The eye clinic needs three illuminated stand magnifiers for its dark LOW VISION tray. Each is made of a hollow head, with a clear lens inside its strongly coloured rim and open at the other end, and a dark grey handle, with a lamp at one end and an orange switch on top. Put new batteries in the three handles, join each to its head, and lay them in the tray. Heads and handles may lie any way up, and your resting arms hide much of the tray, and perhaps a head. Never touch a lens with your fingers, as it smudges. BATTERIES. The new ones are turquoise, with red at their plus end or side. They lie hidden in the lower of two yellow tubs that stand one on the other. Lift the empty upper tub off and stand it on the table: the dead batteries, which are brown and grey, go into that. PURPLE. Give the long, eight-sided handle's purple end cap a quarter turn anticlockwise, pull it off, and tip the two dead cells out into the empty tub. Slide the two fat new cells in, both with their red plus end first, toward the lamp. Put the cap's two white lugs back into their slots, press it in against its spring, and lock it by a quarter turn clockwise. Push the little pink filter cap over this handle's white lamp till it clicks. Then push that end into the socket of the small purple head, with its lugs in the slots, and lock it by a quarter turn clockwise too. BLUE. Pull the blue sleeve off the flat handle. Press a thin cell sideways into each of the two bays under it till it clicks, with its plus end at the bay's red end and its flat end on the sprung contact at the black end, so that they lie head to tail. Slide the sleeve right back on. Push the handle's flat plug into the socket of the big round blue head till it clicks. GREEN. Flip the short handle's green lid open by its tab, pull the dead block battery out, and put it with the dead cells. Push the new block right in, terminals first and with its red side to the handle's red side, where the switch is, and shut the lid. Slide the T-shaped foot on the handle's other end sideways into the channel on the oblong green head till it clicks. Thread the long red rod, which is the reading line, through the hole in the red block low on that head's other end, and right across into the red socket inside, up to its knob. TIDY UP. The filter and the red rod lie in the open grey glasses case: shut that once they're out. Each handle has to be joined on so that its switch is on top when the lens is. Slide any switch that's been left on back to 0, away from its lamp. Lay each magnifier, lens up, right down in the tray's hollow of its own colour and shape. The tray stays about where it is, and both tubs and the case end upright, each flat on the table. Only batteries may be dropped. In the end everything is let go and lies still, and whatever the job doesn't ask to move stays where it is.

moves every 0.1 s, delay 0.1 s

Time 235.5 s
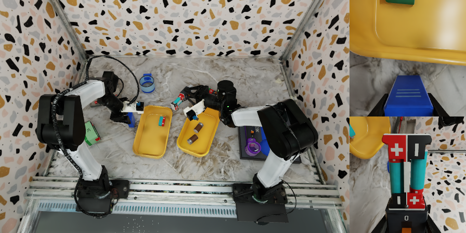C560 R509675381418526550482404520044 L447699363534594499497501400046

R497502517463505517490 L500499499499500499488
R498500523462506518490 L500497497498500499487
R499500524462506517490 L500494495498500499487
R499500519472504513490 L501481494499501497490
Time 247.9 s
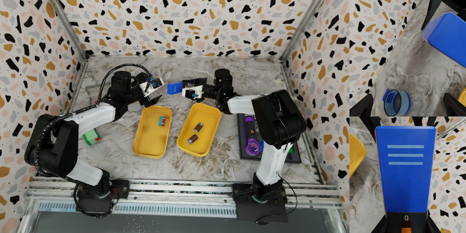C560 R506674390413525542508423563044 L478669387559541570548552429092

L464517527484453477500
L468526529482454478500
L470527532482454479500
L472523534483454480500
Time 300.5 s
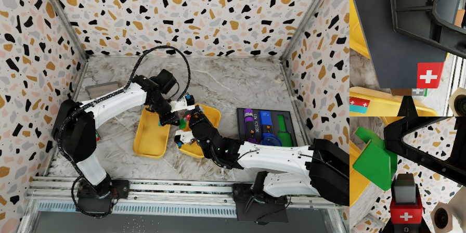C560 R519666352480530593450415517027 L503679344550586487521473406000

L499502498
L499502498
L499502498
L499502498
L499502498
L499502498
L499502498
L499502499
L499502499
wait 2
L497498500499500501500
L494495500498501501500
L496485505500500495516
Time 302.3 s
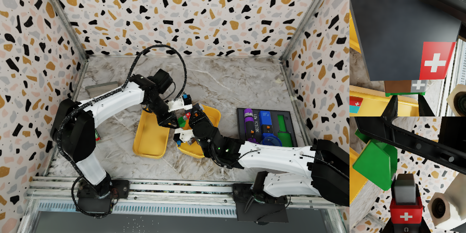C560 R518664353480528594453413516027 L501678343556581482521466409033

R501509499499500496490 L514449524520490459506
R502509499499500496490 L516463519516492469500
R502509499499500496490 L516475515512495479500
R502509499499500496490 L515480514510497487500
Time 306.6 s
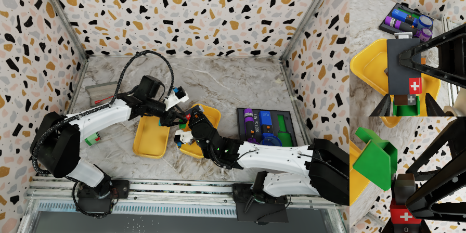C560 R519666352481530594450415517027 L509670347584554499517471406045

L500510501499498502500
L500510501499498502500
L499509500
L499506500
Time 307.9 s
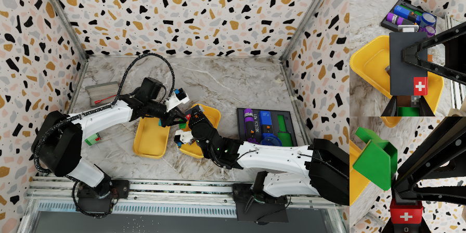C560 R519666352481530594450415517027 L509672347583556501520471406026

R501499501 L499501499499500501487
R502498502500501501490 L499502498499500501487
R506496504501503501490 L496506498497499503490
R509494506502505501490 L493510497495498504490
R513490508504508502490 L490516495493497506490
R517487510505511502490 L488521494490497508490
R519486511506512502490 L487523494490495506490
R521484512506513503490 L487525494489494505490
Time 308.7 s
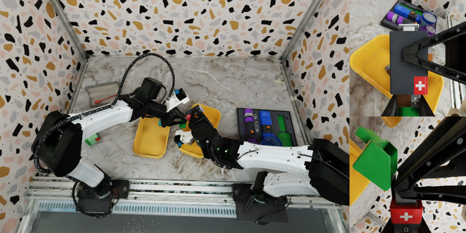C560 R519666352482530594449416517027 L509673347583556500521470407026

R520483512506513503490 L486529490489494506490
R515482510506510505490 L486529486489496506490
R510481508506508506490 L483526485490500510490
R509479509507508507490 L482522483490505514490
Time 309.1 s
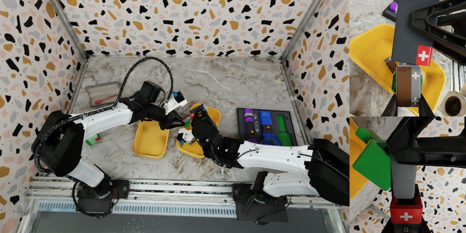C560 R523667354489530595447418520027 L507678346581559501526466410026

R508477509507508508490 L486516489493506513490
R508477509507508509490 L491510494495507510490
R507477509507507509490 L495510497497503503490
R506477509507507510490 L497510498498499497490
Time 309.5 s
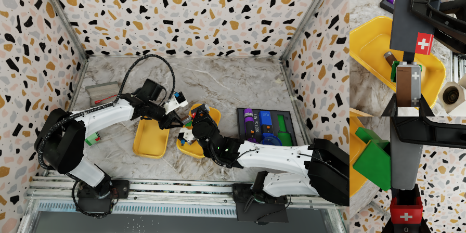C560 R525667354492529595446418521027 L506679346577564497524466409026

R505477508507506510490 L493516492495497499490
R504477508507506510490 L490521486492497502490
R504479507506505510490 L490512485491498507490
R503478507506505511490 L487510484489499513490
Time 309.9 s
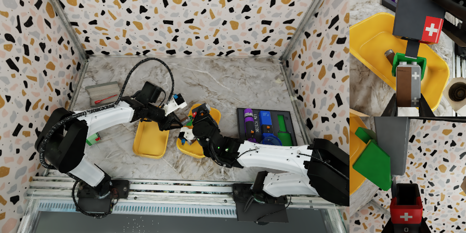C560 R525667354493529596445419520027 L505681346578563498526465410026

R498480504505502511490 L490502489494500509490
R494483502503500511490 L494495494499502503490
R489487498501496509490 L494492495505504494490
R485491496500494509490 L493489495509505489490
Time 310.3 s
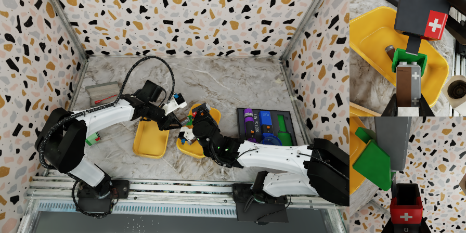C560 R525667355493528596446418520027 L504681346575567497529464411026

R485491496500494509490 L494488494508505489490
R485492496500494508490 L494487493507506490490
R487493496499494506490 L494487495506505491490
R486495495499493505490 L493487494505505492490
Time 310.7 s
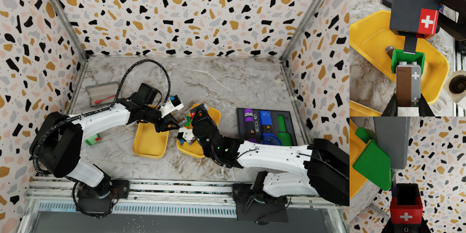C560 R523667354489529595448417519027 L502681345578563499525468409026

R486497494499493504490 L492487494505504492490
R488497494499494504490 L492487496505503493490
R489498494499494503490 L491488497505502493490
R491499495499495502490 L492489498504502494490
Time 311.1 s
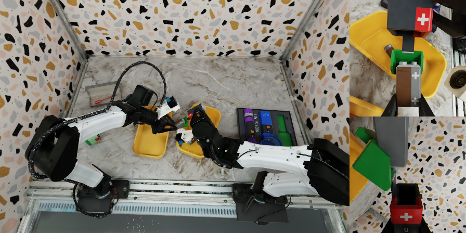C560 R521666353485529594449416518027 L499681343580560499523469408026

R492499496499496501490 L495489499504502494490
R494500496499496501490 L498488500504502495490
R494500497499497500490 L500488499504502495490
R495500497499497500490 L500488499503502495490
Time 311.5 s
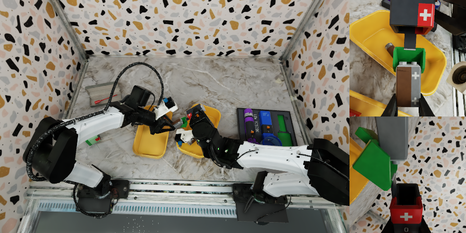C560 R520666353483529594450415517027 L498681343580560500523469408026

R495500497499497500490 L500488499503502495490
R495500497499497500490 L500488500503502495490
R497500498 L500490500503502496490
L500493500502501497490
L501497500
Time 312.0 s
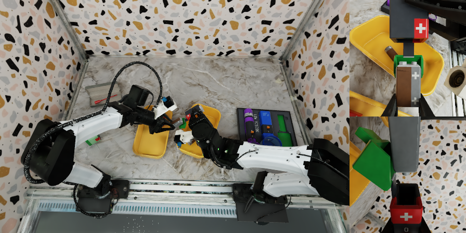C560 R518666352481529594450415516027 L498679343582557500521470407026

hold
hold
hold
hold
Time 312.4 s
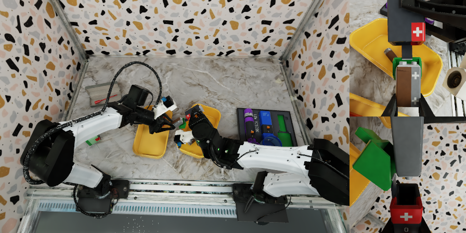C560 R518666352480529594450415516027 L498678343583556500520471406026

hold
hold
hold
hold
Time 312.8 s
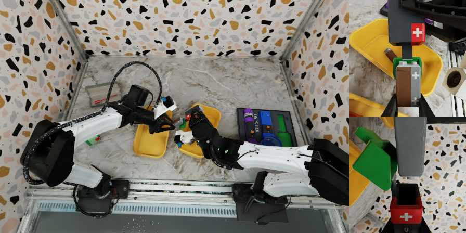C560 R519666352480530593450415516027 L498678343583556500520471406026

hold
R507501493499503498490
R515503485498506496490
R521497468498508495490 L499502501
R526491456500509494490 L498503503501499502490
R525484449501508496490 L503510504502498508490
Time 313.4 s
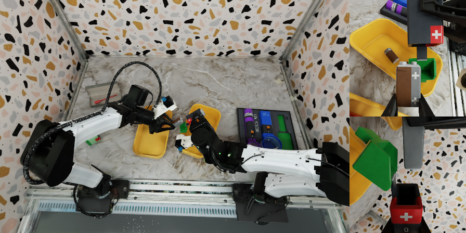C560 R519665345481532593449416518027 L498678343583556500520471407026

R526481449503508496490 L508516505504497513490
R522481454503508496490 L523527507508499524490
R518481459504507496490 L537533507510501532490
R513486470504506495490 L548533507512503535490
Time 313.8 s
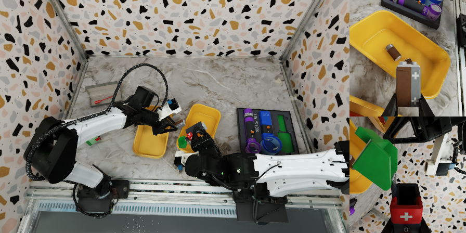C560 R518655326477532592453414518027 L502683343576566502522478405026

R509490477504504494490 L550534506513504535490
R508495489505503494490 L542526505511503526490
R505497496506502495490 L534517503508503518490
R506500501507502494490 L515510503505500511490
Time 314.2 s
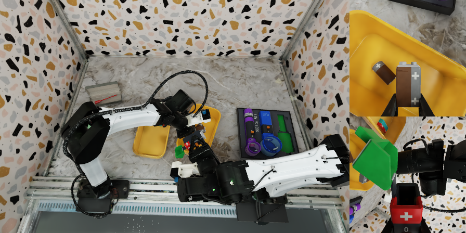C560 R516651317477534591454414521027 L522691341556582504515494401026

R506500503507502494490 L504504504503499508490
R505500503507502494490 L498503504502498506490
R505499503507502494490 L497503503502498505490
R504499503507502494490 L499503503502498504490
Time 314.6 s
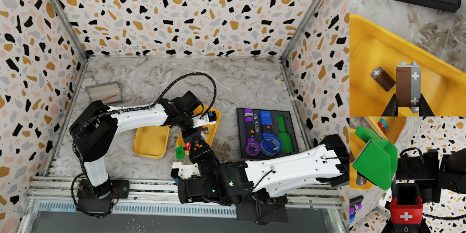C560 R516651317477534591454414521027 L524692341552585505515497401026

R504499503507501494490 L499503503502498504490
R504500503506501495490 L500503501501499503490
R504499502504501497490 L501502500
R503501501503500497490
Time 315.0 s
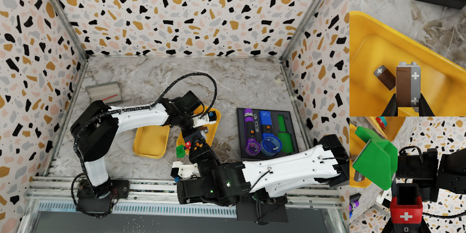C560 R517651317479531593453414518027 L524693342550586508516500401026

R502502501
R501502500
R501503500
R501503500
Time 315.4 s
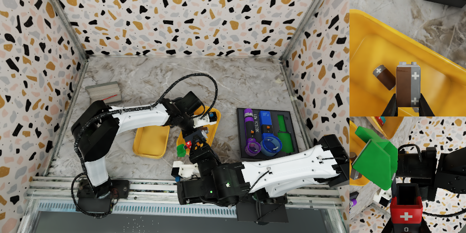C560 R517650317480530593452414517027 L524693342549587508516500401026

R501503500
hold
hold
hold
